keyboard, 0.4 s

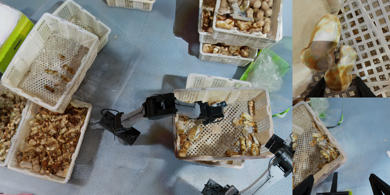R 575 1529 239, 27 89 37, 81 -1 -58, 94. L 321 1857 467, 29 92 28, 44 13 -89, 51. Camera 2209, 0 96 29, 100 0 0

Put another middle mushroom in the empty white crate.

L> x7
